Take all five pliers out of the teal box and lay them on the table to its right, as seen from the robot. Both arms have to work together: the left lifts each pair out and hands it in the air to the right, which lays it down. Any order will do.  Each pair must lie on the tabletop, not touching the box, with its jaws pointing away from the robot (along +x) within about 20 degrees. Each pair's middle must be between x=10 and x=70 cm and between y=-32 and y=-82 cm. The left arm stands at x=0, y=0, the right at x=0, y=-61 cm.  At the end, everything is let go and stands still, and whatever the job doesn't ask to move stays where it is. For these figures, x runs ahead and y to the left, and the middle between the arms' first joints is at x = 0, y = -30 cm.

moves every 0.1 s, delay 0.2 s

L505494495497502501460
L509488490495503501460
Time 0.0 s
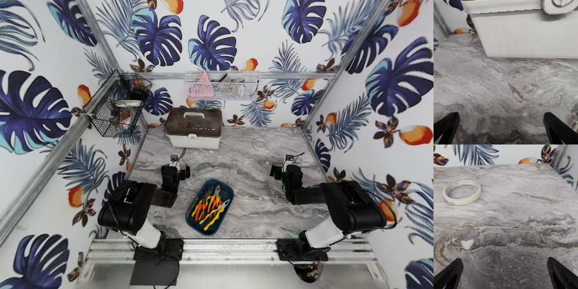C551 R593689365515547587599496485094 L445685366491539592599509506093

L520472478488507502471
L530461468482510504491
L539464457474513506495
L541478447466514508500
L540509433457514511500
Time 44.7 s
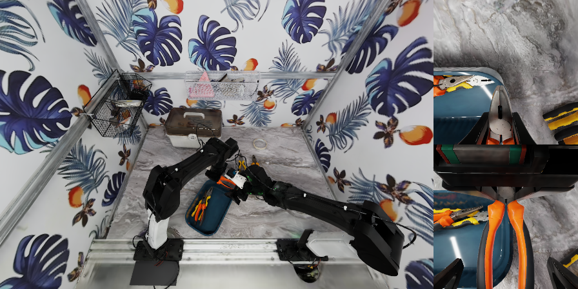C551 R517674328436568535549500587093 L498674340489599506550500587023

R500500500500500500460
R500500500500500500460
R500500500500500500460
R500500500500500500460
R500500500500500500460
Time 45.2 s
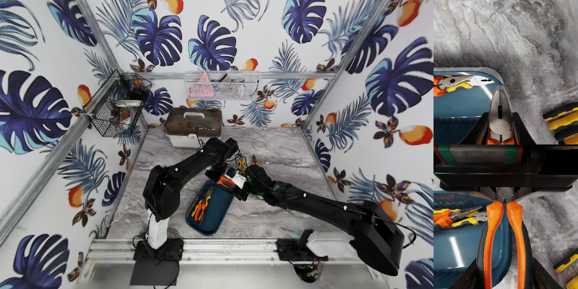C551 R517674328436568536549500587054 L498674340489599506550500587023

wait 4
L500501500500500500519
L500501500500500500519
L500501500500500501516
R499496501 L498502498
R497493502502500503490 L497502498
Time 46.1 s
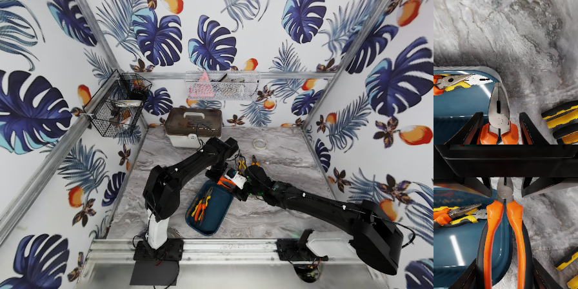C551 R518676328438570535549501587054 L499674340490599507550499587040

R497493501502499503490 L496503498
R497493502502499503490 L496503498
R497493502502499503490 L496503498
R497493501502499503490 L497494497
R497494501502499502490 L498486497
R498495500 L500478497
R499496499 L500474498
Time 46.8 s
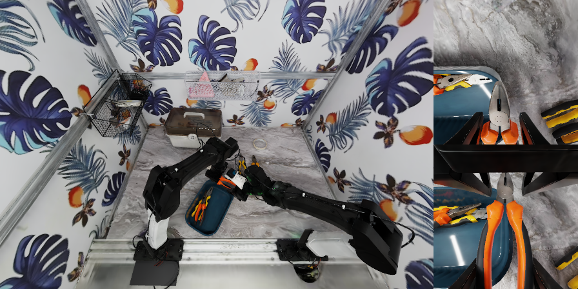C551 R518675328438570535550500587054 L499673340490599507550499587040

R509497497 L498484496498499502500
R519499494 L496495494497499503500
R540503498499507499490 L494504490496503503500
R558508504498515498490 L494507488497506502500
R567512517498528497490 L491511479497516500500
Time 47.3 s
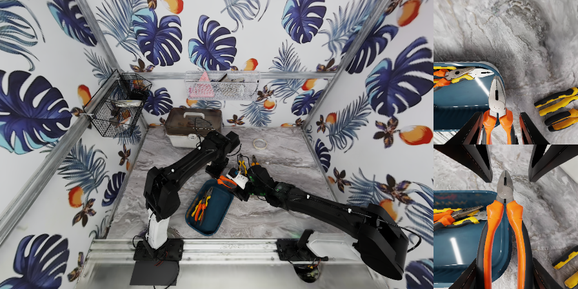C551 R520673328435567537550500587054 L499665340491599508549497587040

R567516526497538497490 L489511471498524497500
R567523534496542497490 L490507467500531493500
R571527540496544497490 L493504468501534489500
R576528545498544498490 L496507470501536489500
R578529548499543498490 L497510470501537489500
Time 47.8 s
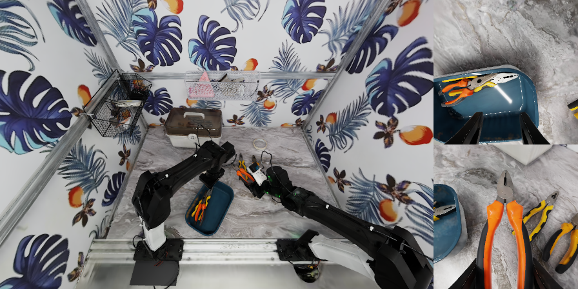C551 R543674336452566558577501563054 L492671329489599503567505575040

R576532547499541498490 L497512470500538489500
R575532545499539498490 L496512469500538489500
R558533534500531498490 L497511470500538489500
R543532526501523498490 L497511469500538489500
R524527516502514498490 L499509473500534490500
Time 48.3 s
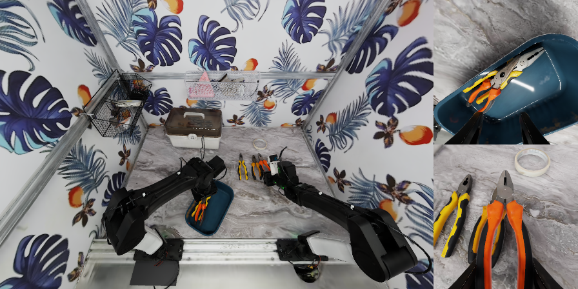C551 R571686353487569571599501517054 L486676315499600502592500540040

R513526507502508498490 L499508477500530491500
R510523500500506498490 L503505485501523492500
R510521497499505497490 L504504489501517493500
R510515498498505497490 L505502494501511494500
R510512498499505497490 L505501497501507495500
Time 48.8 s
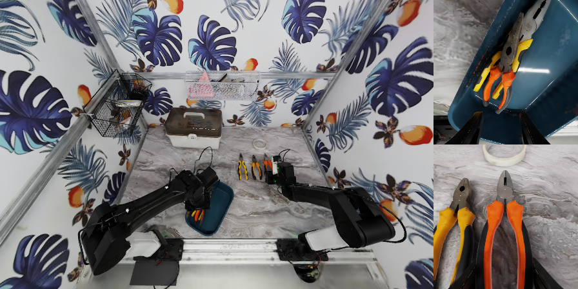C551 R577695358495569572600502506054 L483680305506600499600494506040

R510511497498505497490 L506500499501504495500
R511512496497505497490 L505499499501503496500
R511513495497505496490 L505500499501502496500
R511514494496505496490 L504500499501502496500
R510512495497504497490 L504499499501501497500
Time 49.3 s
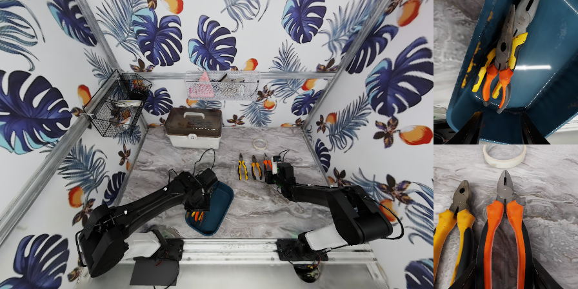C551 R577696359495568573600502505054 L483680304508600498600492500040

R507508496498503498490 L503499500
R504503498 L502499500
hold
hold
hold
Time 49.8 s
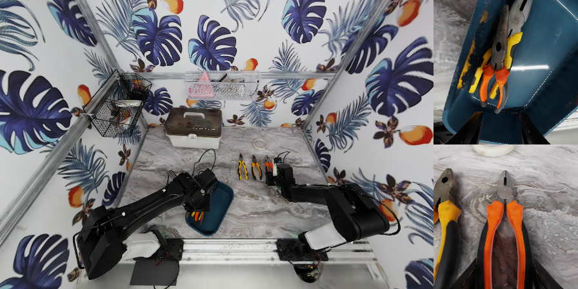C551 R580699357500570571600499501054 L484680304511599499599489498040

hold
hold
R499500500500499500515 L500500498498504500490
R499500500500499500515 L500500497495508501490
R499500500500499500513 L502501497492514501495
R500505495497499500500 L503501498488519502500
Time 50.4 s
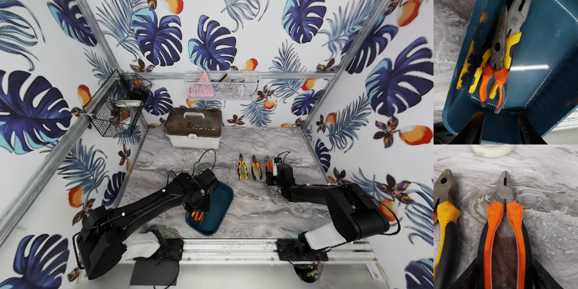C551 R580698358500569573600499501061 L485680304511599499599489497034

R500501492495499499500 L506506500490517501500
R500494492495499499500 L506512502492514500500
R500481491495499499500 L504520499495508500500
R500470493496499500500 L504526499497504499500
R500473494496500500500 L502527498
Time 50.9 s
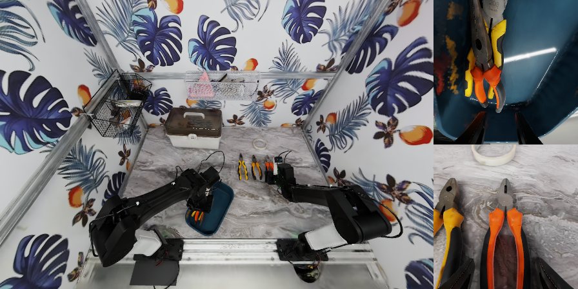C551 R580695358500568574600500501068 L486684303508599486597489478031

R500484492495500499500 L502525497498501500500
R500500489492499499500 L503518499
R502507490492500499500 L502513499499500501500
R501505493494500499500 L502508499
R499501496496499499500 L501506499
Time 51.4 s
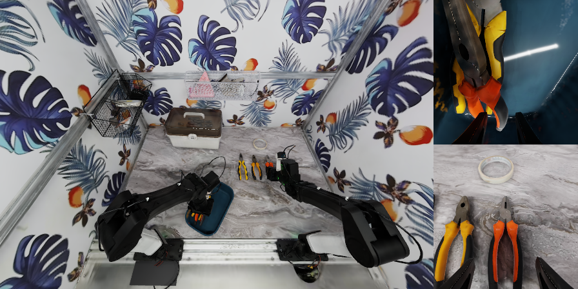C551 R580686358500567574600500501068 L486691301508599485597489478031

R499500497 L500505500
R500499498 L499505500
L498504499498499502500
L498504499
L499503499
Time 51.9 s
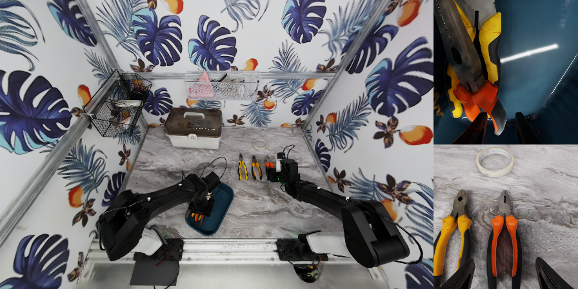C551 R580687357500570572600499501068 L487692301508599485597488477031

L499502499
hold
hold
R499499501
hold
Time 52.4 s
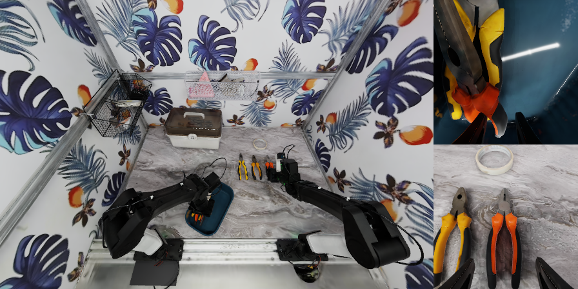C551 R580687356500570571600499501068 L486693301507598484597489477031

hold
hold
hold
L500501500
L500503500
L500502500
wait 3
R500499501501500501509 L501501500500500499469
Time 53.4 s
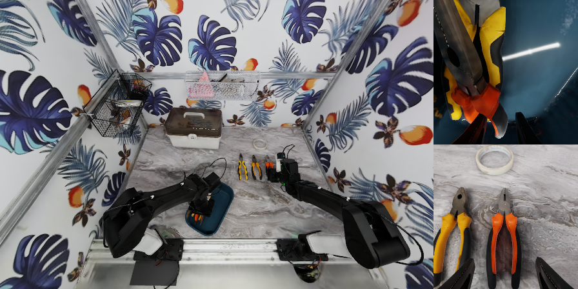C551 R580687356500570571600499501068 L486693301507598484597490478031

R500499501501500501509 L500501500500500499469
L502501500500501499484
L503501501501501498486
L503501501501500498486
L502501502501500498486
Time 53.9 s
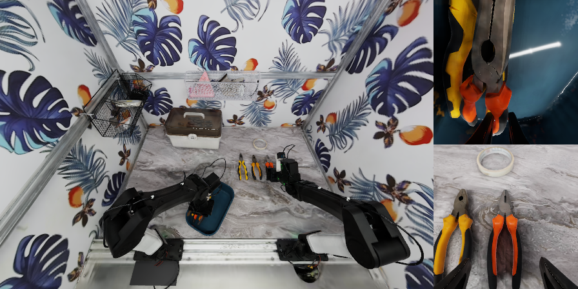C551 R580686357500570572600499501076 L486693300506598483597490478015

hold
R500502499
R500502499
R500502499
R494499493500498500500 L497500500502499506490
R487497488501495500500 L493499500504497512490
R470492475503488501500 L491495502508495524490
R455489464503481501500 L489491502511494535490
R445487457504477501500 L490482502511495536490
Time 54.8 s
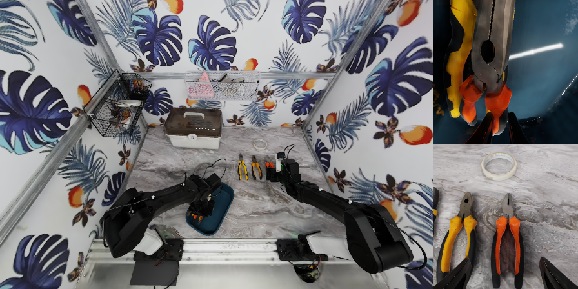C551 R578684356497567574600500504076 L486694300502599485597495478015

R443486454504475500500 L490473502510496533490
R444489452504475500500 L491458504507496523490
R446491452504476499500 L489446504505496516490
R446490453504476499500 L489445505503491511490
R446489454505476498500 L488449504501486509490
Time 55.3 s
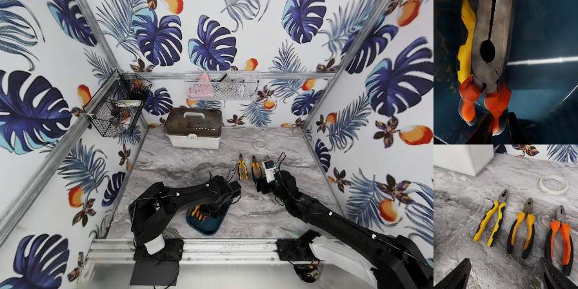C551 R550672338464555576591503541076 L491687301473596495595526481015

R446490455508474498500 L488463507499473507490
R446489457510472499500 L488476511497462506490
R447491460512470501500 L488486512495455506490
R446492461513467502500 L491489511494453505490
R452498464512469501500 L494488510495452503490
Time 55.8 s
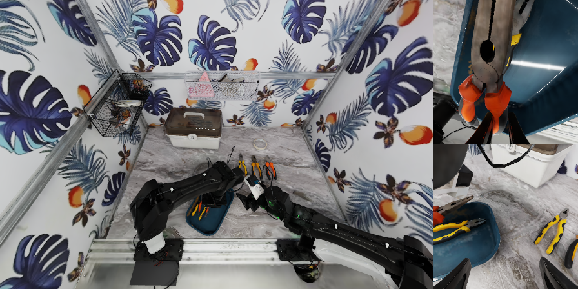C551 R528666321438547563571499571076 L492676307475596489596525507015

R458500467510472501500 L496487510495451502490
R471501476507480501500 L497487510494451502490
R480503483505486501500 L498488510493451502490
R489503490503492500500 L498488510493452502490
R493504494502495500500 L499489510493453502490
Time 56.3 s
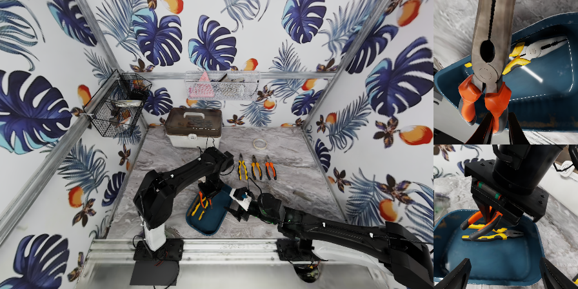C551 R513664309419540544544491589076 L492676315490596474577524559015

R496505496501497499500 L500489510494459501490
R498507496 L501490509495465501490
R498508496 L500491506496474501490
R499508496 L499491503497482501490
R499508497 L498491500497489501490
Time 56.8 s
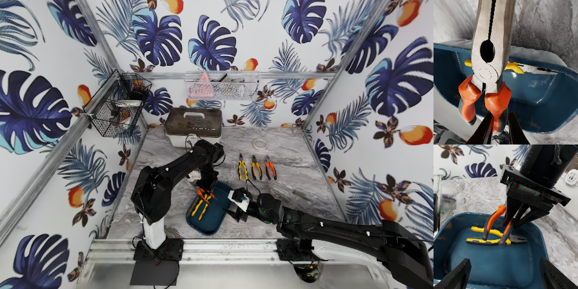C551 R511663308417537541540489591076 L492675321506595468540527588015

R500506498 L497491498497493501490
R500503499 L497491496497495502490
L496491496497496502490
L496491496498497502490
L496492496498498502490
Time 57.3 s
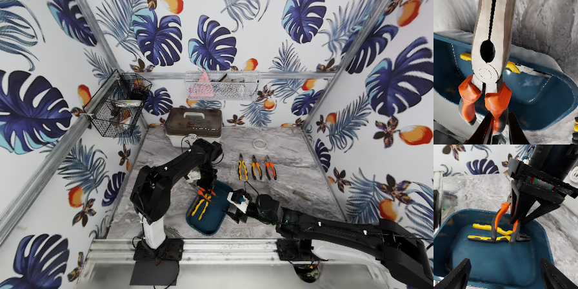C551 R511665307417539540539489592076 L493675322510594469530527591015

L496494495497499502490
L496495495
L497497497
L498499498
hold
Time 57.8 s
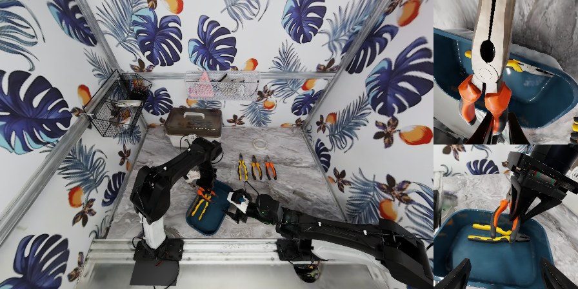C551 R511665307417539540539489592076 L492673321509594467528529591015

hold
hold
hold
R493500503496504503517
R486500507493508505517
R474503510489511507509
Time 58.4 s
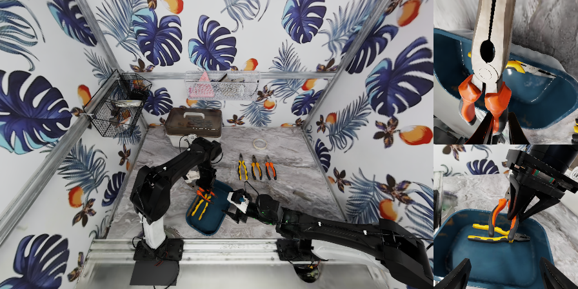C551 R510666307417539540538489592085 L492673321509594466527530591015

R465500514488514509500
R463494518493512509500
R467491520497509509500
R476491520500507507500
R480492518500505506500
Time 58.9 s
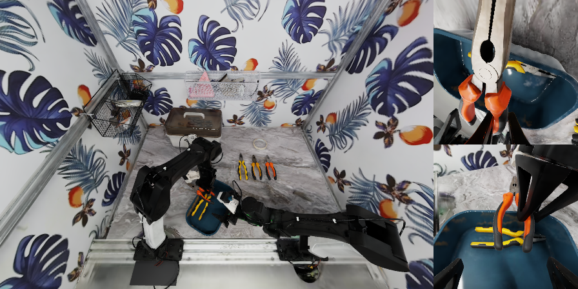C551 R500674308420544540545501589093 L492673321509594466528530591015

R485491515501504505500
R489490514501504504500
R492489511501504504500
R494489510500504504500
R495490510500504503500
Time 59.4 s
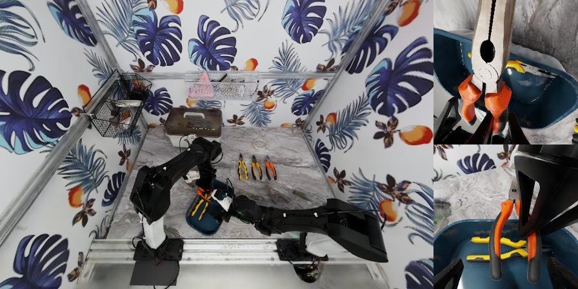C551 R495675310419542541546502589093 L492673321509594466528530591015

R496491510500504503500
R496491510500504503500
R496492509500504503500
R497493508501503502500
R499495506
